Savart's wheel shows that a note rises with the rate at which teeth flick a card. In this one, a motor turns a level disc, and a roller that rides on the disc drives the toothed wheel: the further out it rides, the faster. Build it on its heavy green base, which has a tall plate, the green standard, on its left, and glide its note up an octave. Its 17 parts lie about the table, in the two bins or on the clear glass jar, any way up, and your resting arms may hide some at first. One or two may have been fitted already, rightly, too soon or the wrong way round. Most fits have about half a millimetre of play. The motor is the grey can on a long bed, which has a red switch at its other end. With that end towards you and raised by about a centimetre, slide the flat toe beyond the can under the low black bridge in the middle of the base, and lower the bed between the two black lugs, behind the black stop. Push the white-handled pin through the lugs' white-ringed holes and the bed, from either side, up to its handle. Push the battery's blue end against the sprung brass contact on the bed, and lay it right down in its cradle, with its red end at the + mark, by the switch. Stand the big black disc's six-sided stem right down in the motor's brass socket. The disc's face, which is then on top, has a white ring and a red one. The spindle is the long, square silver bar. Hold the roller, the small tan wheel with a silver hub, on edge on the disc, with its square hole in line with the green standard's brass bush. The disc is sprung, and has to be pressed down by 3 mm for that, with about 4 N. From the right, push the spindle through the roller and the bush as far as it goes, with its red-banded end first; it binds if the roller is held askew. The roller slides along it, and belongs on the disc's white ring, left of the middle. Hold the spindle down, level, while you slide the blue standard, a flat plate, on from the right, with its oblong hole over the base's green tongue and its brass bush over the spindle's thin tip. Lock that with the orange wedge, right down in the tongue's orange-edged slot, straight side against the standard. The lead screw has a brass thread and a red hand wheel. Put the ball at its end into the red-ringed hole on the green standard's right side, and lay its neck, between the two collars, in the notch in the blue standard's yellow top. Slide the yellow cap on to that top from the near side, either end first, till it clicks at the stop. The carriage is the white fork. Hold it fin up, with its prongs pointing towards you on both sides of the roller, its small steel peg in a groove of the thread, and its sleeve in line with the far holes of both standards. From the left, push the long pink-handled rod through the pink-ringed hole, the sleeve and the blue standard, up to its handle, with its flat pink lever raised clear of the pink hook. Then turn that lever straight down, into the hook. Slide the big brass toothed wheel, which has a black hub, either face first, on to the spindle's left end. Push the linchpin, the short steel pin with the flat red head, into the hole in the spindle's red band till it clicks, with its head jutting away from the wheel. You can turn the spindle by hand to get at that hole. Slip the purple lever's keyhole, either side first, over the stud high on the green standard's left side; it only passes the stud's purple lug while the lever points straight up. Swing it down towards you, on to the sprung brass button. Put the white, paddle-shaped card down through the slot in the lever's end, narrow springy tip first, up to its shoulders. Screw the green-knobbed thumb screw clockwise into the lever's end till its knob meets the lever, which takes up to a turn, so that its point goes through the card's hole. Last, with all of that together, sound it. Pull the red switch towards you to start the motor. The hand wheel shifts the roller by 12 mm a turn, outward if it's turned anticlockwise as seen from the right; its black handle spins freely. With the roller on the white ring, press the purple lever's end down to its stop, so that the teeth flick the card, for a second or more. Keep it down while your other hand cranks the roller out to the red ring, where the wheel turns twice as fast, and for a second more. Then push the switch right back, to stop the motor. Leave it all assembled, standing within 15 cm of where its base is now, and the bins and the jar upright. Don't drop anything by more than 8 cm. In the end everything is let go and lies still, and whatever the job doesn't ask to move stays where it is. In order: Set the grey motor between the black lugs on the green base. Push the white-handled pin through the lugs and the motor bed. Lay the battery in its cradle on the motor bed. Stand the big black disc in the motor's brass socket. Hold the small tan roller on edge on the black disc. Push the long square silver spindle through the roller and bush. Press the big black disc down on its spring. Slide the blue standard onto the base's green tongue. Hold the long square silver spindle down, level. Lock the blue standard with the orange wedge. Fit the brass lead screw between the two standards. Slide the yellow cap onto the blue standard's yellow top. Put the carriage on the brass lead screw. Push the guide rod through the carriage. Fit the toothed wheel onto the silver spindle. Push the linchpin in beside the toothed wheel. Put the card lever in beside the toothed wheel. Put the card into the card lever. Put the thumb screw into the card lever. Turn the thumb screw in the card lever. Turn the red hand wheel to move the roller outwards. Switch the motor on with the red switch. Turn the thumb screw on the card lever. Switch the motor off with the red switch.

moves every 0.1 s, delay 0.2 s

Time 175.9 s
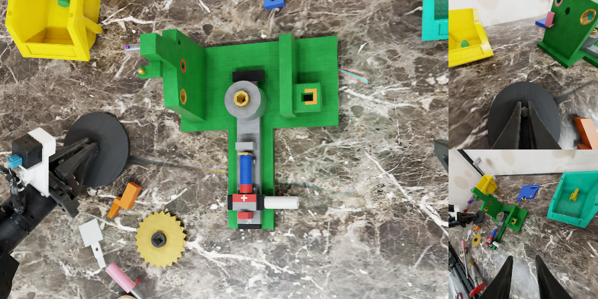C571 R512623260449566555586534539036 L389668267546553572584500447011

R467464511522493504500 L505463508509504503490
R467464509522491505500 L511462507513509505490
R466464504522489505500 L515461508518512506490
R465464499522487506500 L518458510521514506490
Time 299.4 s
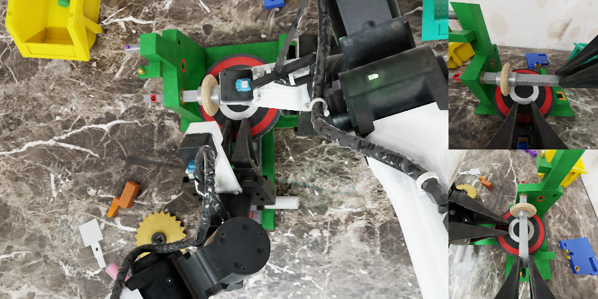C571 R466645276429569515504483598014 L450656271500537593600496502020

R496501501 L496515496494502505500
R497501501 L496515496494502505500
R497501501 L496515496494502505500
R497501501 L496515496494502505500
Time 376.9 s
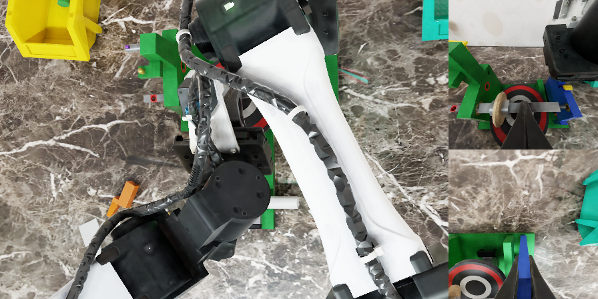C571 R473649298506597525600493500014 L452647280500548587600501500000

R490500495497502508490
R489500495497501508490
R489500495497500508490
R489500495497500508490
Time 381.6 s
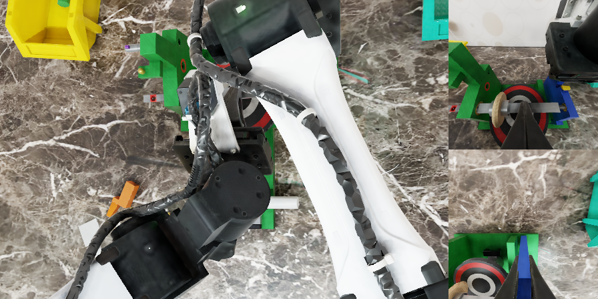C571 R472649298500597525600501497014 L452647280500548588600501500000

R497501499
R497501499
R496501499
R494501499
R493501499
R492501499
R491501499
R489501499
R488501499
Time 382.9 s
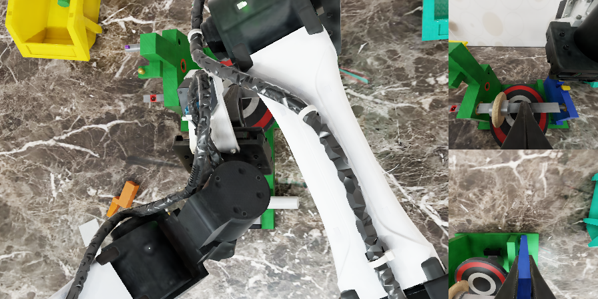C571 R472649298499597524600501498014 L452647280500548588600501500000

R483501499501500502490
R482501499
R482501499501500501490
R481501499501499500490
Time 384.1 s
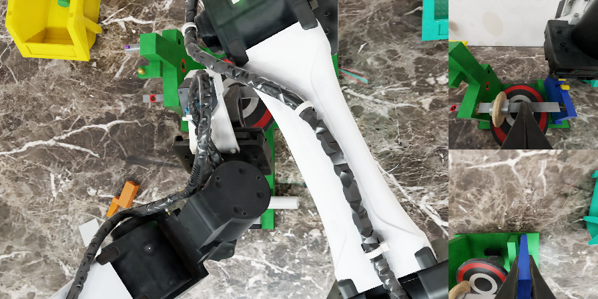C571 R471649298501598522600501495014 L452647280499549587600502500000

R482501499503497500490
R482501499503497500490
R482501499503497500490
R483501499503497500490
R483501499503497500490
R483501499503497500490
R483501499503497500490
R484501499503497500490
R484501499503497500490
R484501499503497500490
R484501499503498500490
R484501499503498500490
R484501499503498500490
R484501499503498500490
R484501499503498500490
R485501499503498500490
R485501499503498500490
R485501499503498500490
R485502499503498500490
R485501499503498500490
R485501499503498500490
R485501499503498500490
R485501499503497500490
R485502499502496500490
R485502499502495501490
R484502499501495501490
R485502498501494501490
R484502498500493502490
R484502498500494501490
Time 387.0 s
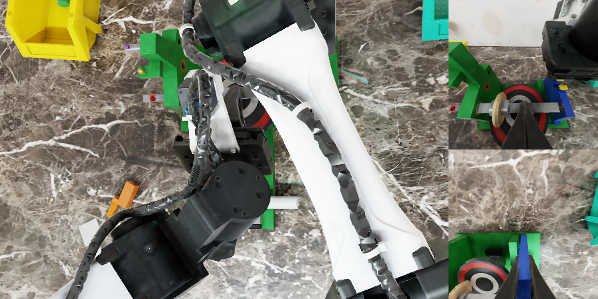C571 R471649298500598522600501496014 L452647280500548587600501500000

R484502498500496501490
R485502498501496501490
R486502498501496502490
R486502498501496502490
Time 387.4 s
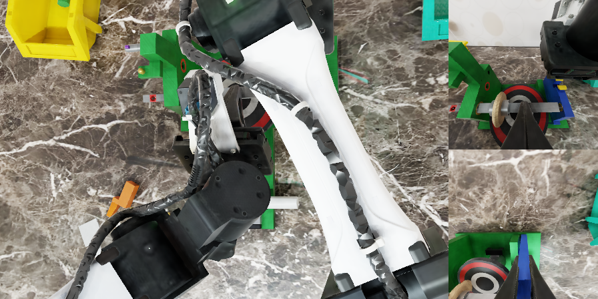C571 R470649298501598521600500497014 L452647280500548587600501500000

R487502499501496501490
R487502499501496501490
R487502499501496501490
R488502498501496501490
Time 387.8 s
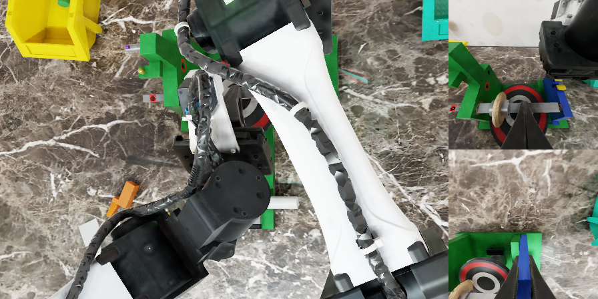C571 R470649298500598521600501497014 L452647280500548587600501500000

R488502499501496501490
R488502499501497501490
R488502499501497501490
R488502499501497501490
R488502499501497501490
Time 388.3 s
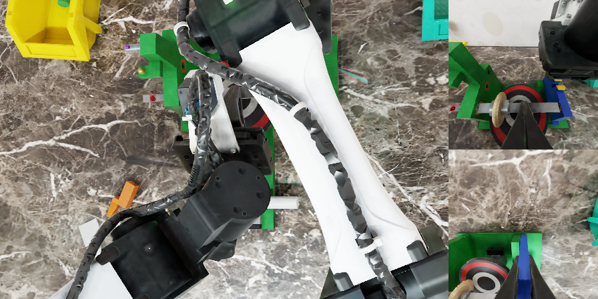C571 R470649298500598521600501497014 L452647280500548587600501500000

R488502499501497501490
R488502499501496501490
R488502499501497501490
R488502498501497501490
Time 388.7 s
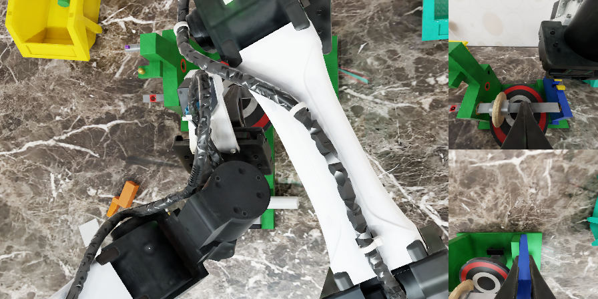C571 R470649298500598521600501497014 L452647280500548587600501500000

R488502499501497501490
R488502499501496501490
R488502499501497500490
R487502498501497499490
R487502498501497499490
R487502498501497498490
R488505497500497498490
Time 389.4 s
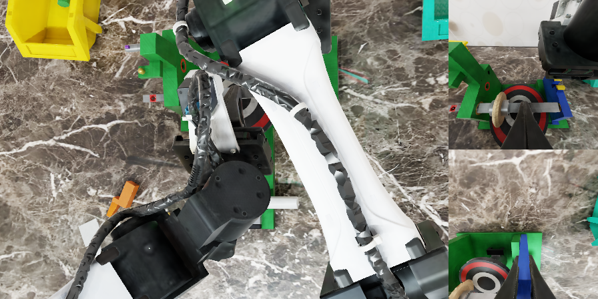C571 R469649298500598521600500497014 L452647280500548587600501500000

R488508497499497497490
R488510496499497496490
R489513495498497495490
R489515494498497495490
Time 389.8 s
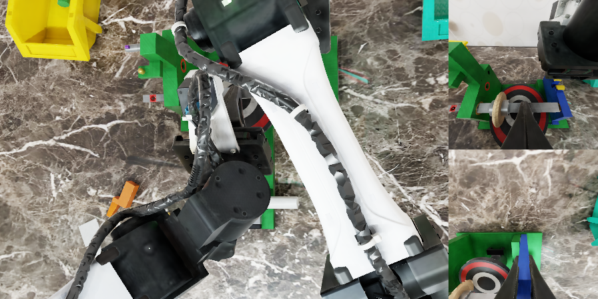C571 R469649298501598521600500498014 L452647280500548587600501500000

R490515494498497495490
R490515495498498495490
R490515495498498495490
R490515494498498495490
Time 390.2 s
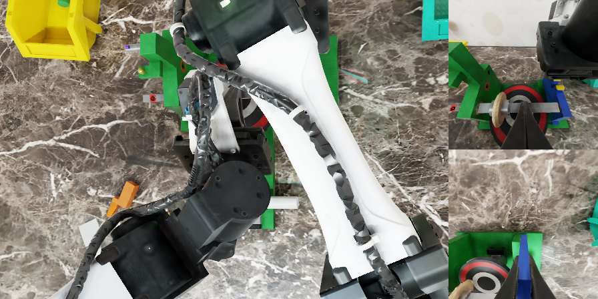C571 R469649298501598521600499499014 L452647280500548587600501500000

R490515495498498495490
R490515495498498495490
R490515495498498495490
R490515495498498495490
R490515495498498495490
R490515495498498495490
R490515494498498495490
R490515494498498495490
R490515494498498495490
R490515494499498495490
R490515494499498495490
R490515494499498495490
R490515494498498496490
R490515494498498496490
R494509494500499498490
R498502496500500499490
R497503496
R497503495
R497503495
R497503495
R497503495
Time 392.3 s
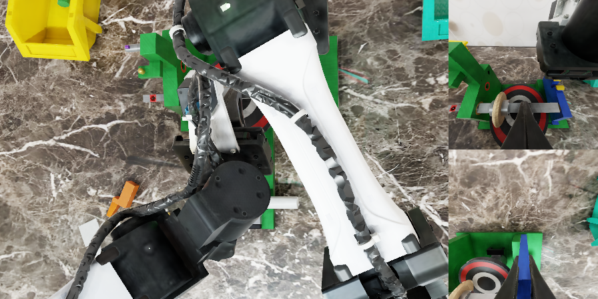C571 R469649298501598522600499498014 L452647280500548587600501500000

R497503496
R497503496
R496504496
R497503496
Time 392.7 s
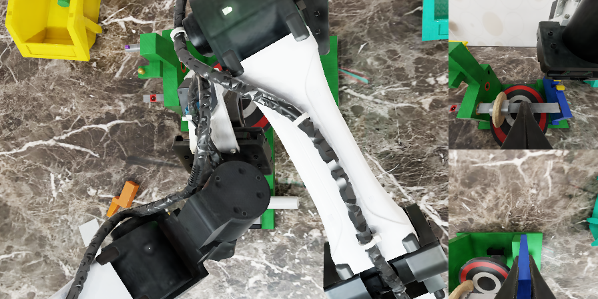C571 R469649298501598522600500498014 L452647280500548587600501500000

R497504496
R497504496
R496503496
R496503496
R497504496
R497503496499500498520
R496503495500499498520
R497503496500499497517
R507499500502499494500
R507498501502499494500
R507498501503498494500
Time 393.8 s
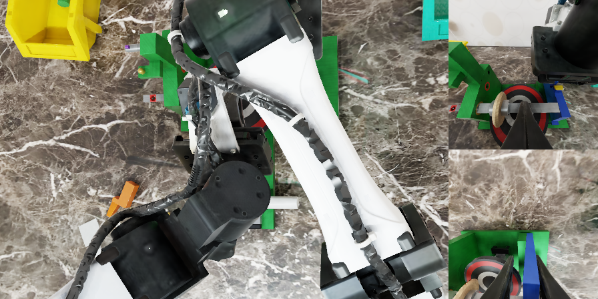C571 R466651297497598520600503497034 L452647280500548587600501500000

R507498501503498494500
R507495502503498496500
R506495502503499496500
R506495502502499497500
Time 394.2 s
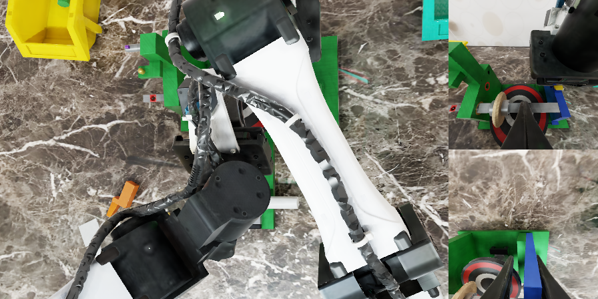C571 R466652296500598520600501498034 L452647280500548587600501500000

R506495502
R506495502
R506495502
R506495502
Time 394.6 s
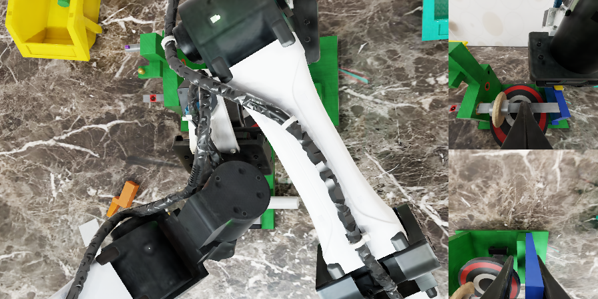C571 R466652296501598520600499500034 L452647280500548587600501500000

R505496502
R505496503
R505496503
R504497502
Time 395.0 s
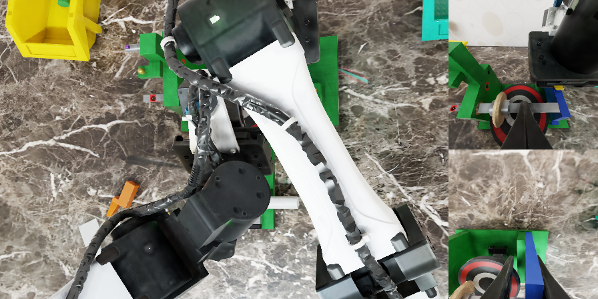C571 R466651296501598520600499500034 L452647280500548587600501500000

R504497502
R504497502
R506494504501502500500 L499490500
R508491505502502501500 L499480500
R508485505503502502500 L500481489
R507476507506503503500 L501481479
R507471505506502503500 L494482474496503499500
R505465503507502504500 L487486470491506500500
R504455502509501505500 L475495473486508504500
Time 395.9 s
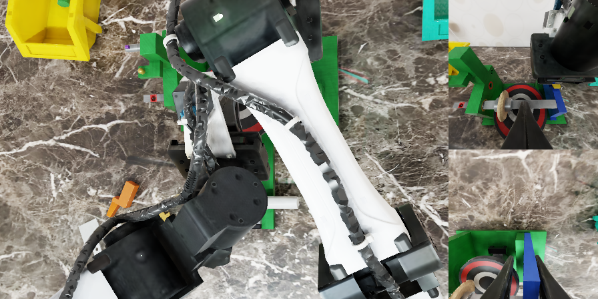C571 R467651296501598521600499499034 L452644277500549587600501499000

R504449501510501505500 L469502475483509506500
R506448501510502505500 L462513477480510509532
R509449501510502505500 L458520476479511512532
R508464502507502504500 L458524475479511512521
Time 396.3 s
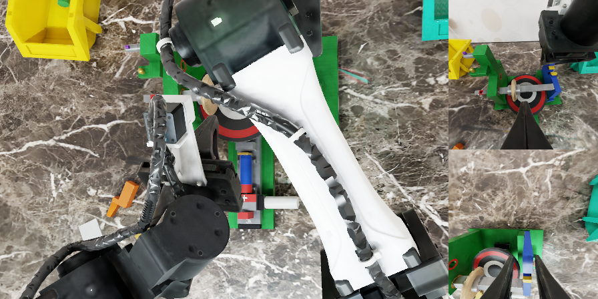C571 R467641296498596527600502499034 L446640269506558582600502492005

R507479503505502502500 L459523474480511512500
R505490503503502501500 L471518479484510509500
R504494503 L471517478485510509500
R503494503 L469517477484510508500
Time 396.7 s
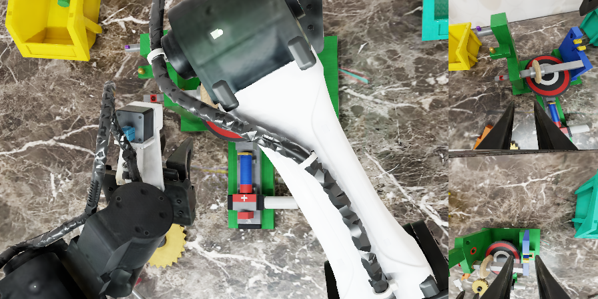C571 R469632296495594533600505499034 L431646263504573568598511482031

R504495503 L470516478486509507500
R503495503 L468515477486509507500
R503495503 L469517474485510506500
R502495502 L471516475485509506500
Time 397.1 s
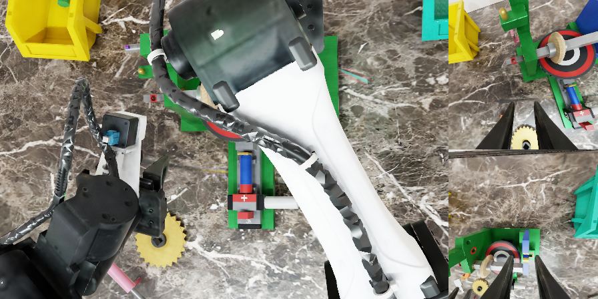C571 R469631296495594533600505498034 L422650259503581559595515474031

R501495502 L470516472485509505500
R500495501 L470517469485510504500
R499495501 L472516470486510503500
R499495501 L473515469486510502500
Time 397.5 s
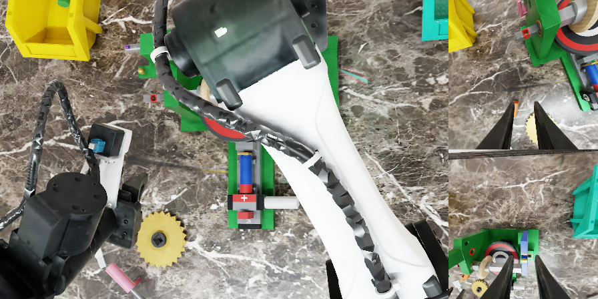C571 R470631296496594533600505498034 L412655253502588548593516466031

R499495501 L478513471487510500500
R499495501 L480513472487509499500
R499495501 L484511475489508499500
R499495501 L491508481492507499500
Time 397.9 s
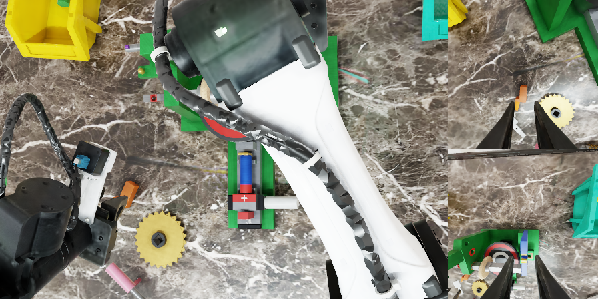C571 R470631297496594533600505498034 L403659246503593538590513459031

R499496501 L493507484492506498500
R499496501 L492506486492504497500
R499495501 L491506487492503497500
R499496501 L492506486493503497500
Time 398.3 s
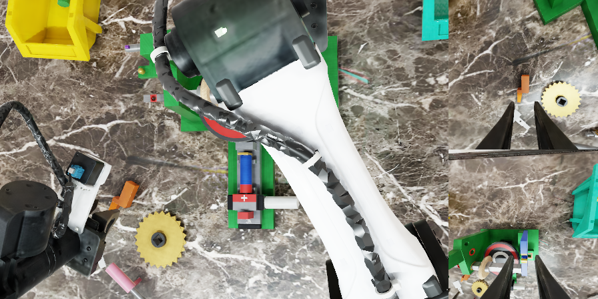C571 R470631297496594533600505497034 L400660243505594532589510455031

R499496501 L494505486493503496500
R499496501 L494505487493502496500
R499497501 L494504488493502496500
R500497501 L496504488494502497500
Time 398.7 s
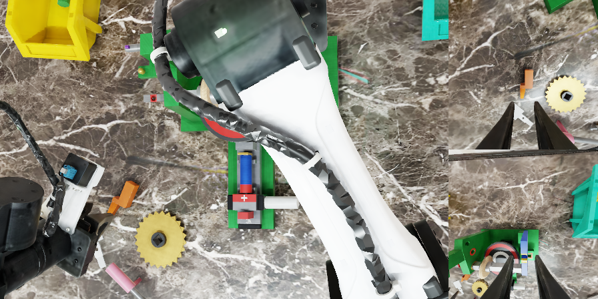C571 R470631297496594534600505497034 L396662241508596528589506455031

R500498500 L498503489495503498500
R500498500 L500502490496503498500
R500498500 L500501492497502498500
R500498500 L500501493497501498500
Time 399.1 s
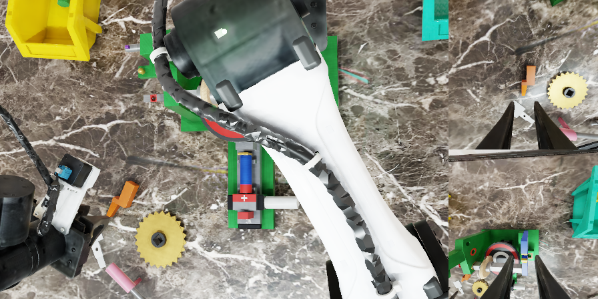C571 R470631297496594534600505497034 L395663240509596525589504454031

R500498500 L500501493497501499500
R500498500 L500501494
R500498500 L500501495
R500498500 L500501497
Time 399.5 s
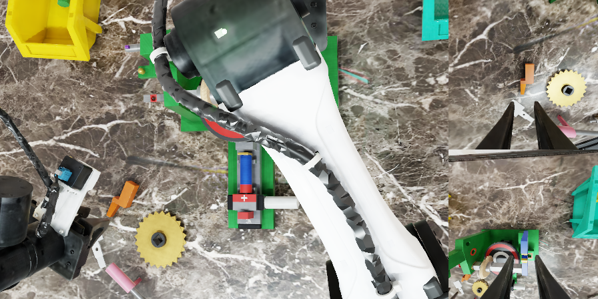C571 R470631297496594534600505497034 L395663239510597523588502453031

R500498500
R500498500
R500498500
R500498500
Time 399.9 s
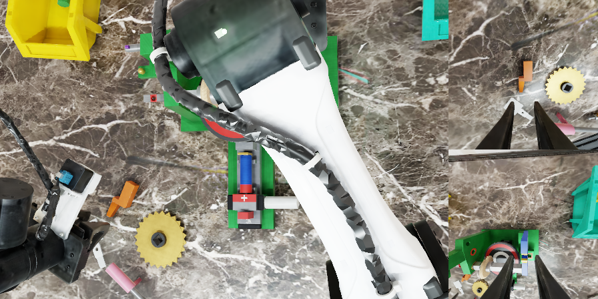C571 R470631297496594534600505497034 L395663238511597522588501452031

hold
R500498500
R500498500
R500498500
R500498500
R500498500
R500496499500498501500
R501490496500495502500
R502482492499489503500
R504474485498482505500
R506469477496475506500
R507475468493469506500
R506486459490464505500
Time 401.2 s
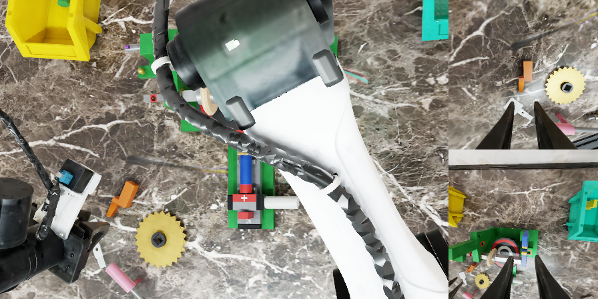C571 R471619295488591540599510506034 L395663238511597522588501452031

R504499452489460504500
R502505446489458505500
R500503446495457508500
R497498449500458511500
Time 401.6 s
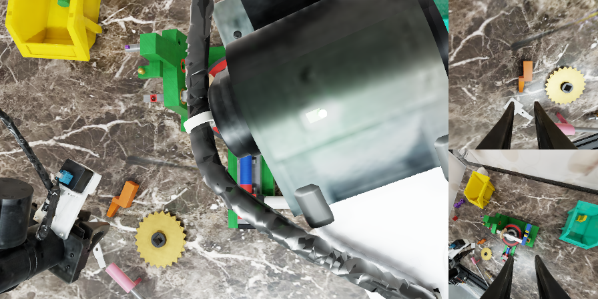C571 R476599283469587539592517536034 L395663238511597522588501452031

R496504449501461511500
R494510452501464511500
R493518458499469510500
R492523467497474509500
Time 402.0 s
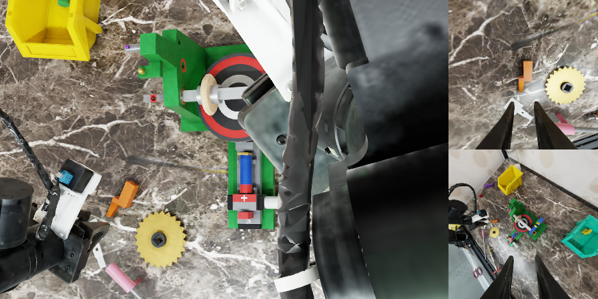C571 R480586266449579534572517567034 L395663238511597522588501452031

R491530479493481506500
R491537490489487504500
R491541497487491502500
R492544500485494501500
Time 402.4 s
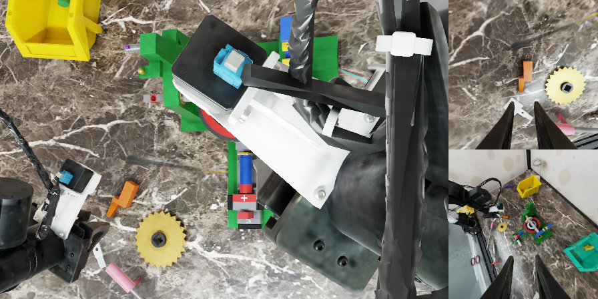C571 R480579255436570532554512583034 L395663238511597522588501452031

R493543500484495500500
R494542499484496500500
R494542499484496500500
R495541499484497499500
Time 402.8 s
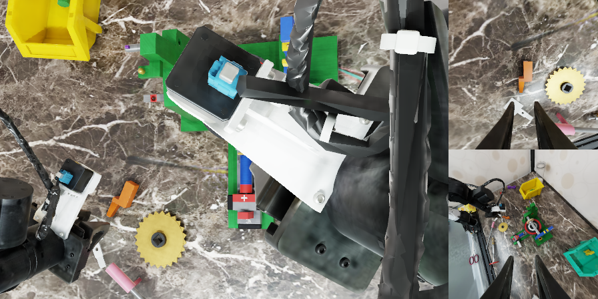C571 R480580255435569531552511585034 L395663238511597522588501452031

R497537500485498499500
R498532500488499498500
R499528501489500498500
R500523501491500498500
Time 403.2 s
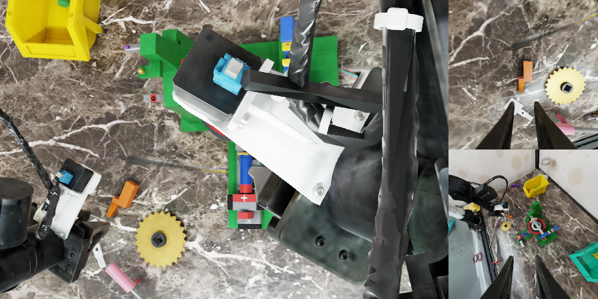C571 R479584255433570525549517586034 L395663238511597522588501452031

R500514500494500498500
R501507499497500499500
R501503497
R501501497
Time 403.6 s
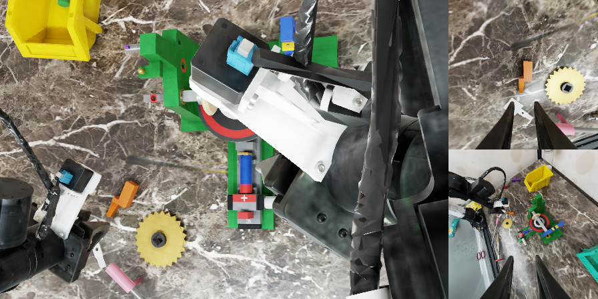C571 R478590256433572519549523584034 L395663238511597522588501452031

R501499497
R501498498
R501498498
R501498498
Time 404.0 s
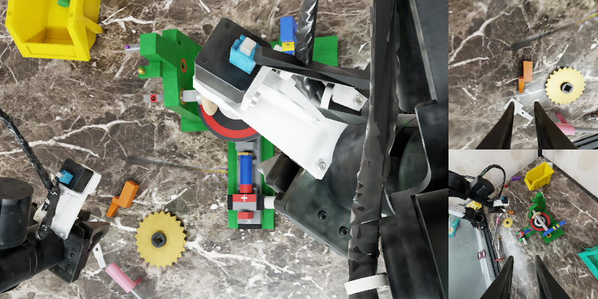C571 R479591255434573518549524584034 L395663238511597522588501452031

R501498498
R501498498
R501498498
R501498499
R501498499
R500498499
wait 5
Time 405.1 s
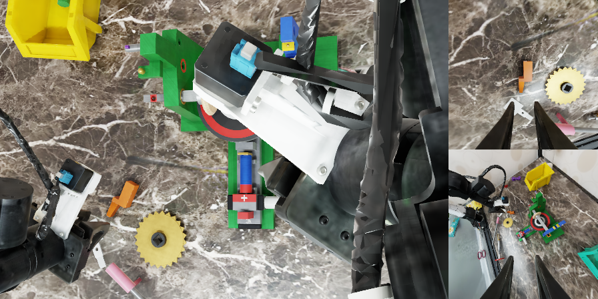C571 R479590255434573518549523584034 L395663238511597522588501452031

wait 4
L500504503
L500508505
L500510506500499500500
L499507505
L499505506
L499505506
L500508506
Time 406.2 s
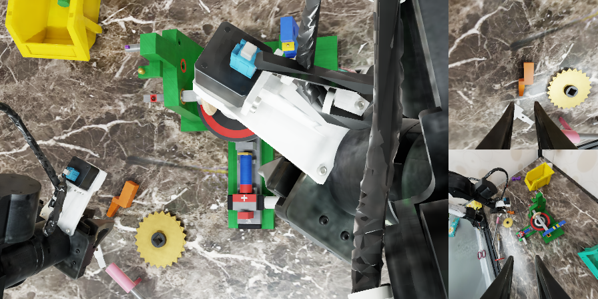C571 R479590255434573518549523584034 L395666239510597521588501452031

L499509506501498500500
L500506505
L500503505
L500501504
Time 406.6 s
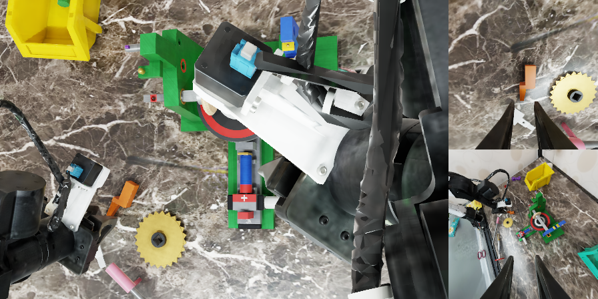C571 R479590255434573518549523584034 L395668240510597522588501453031

L499500503
L499500502
hold
hold
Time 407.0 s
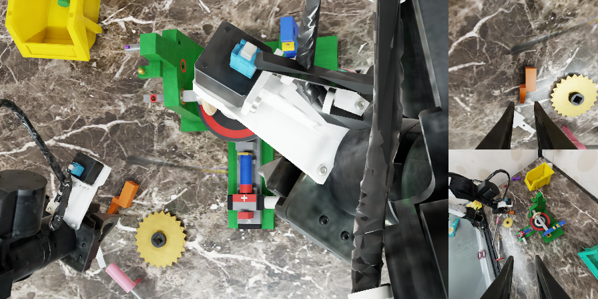C571 R479590255434573518549523584034 L396668241511597523588501453031

hold
hold
L500502501
L500504501
L500505502
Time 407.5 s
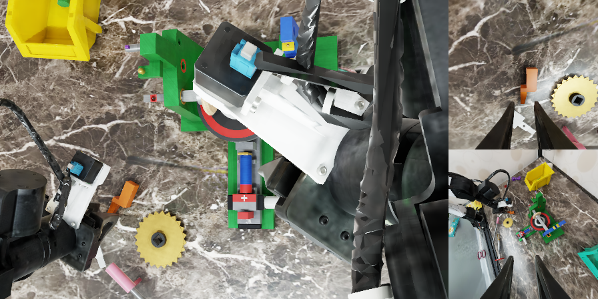C571 R479590255434573518549523584034 L396668241511597523589501454031

L500506501
L500506502
L500506501
L501506502
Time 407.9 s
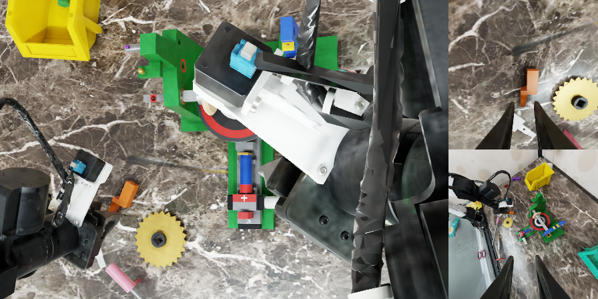C571 R479590255434573518549523584034 L396670241511597523589501454031

L501506502
L501504502
L500502501
hold
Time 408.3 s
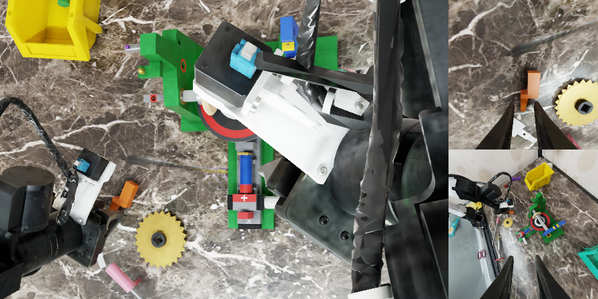C571 R479590255434573518549523584034 L396672242511597523589501454031

hold
L500501499500501500469
L500501499500501500469
L500501499500501500487
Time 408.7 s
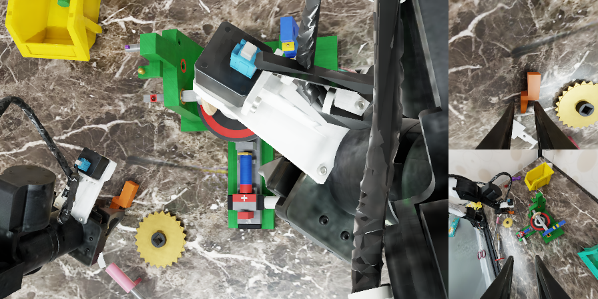C571 R479590255434573518549523584034 L396672242511597523589501454013

L500501499499501500491
L500500499499501500491
L500501499499501500491
hold
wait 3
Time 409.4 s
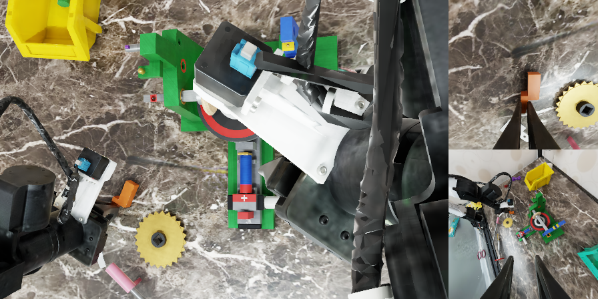C571 R479590255434573519549523584034 L396672242511597523589501454010

R488509500496498500507 L500492499
R476518500492496500507 L500484499
R477519501492497500500 L500483499
R471526501488498500500 L501477502
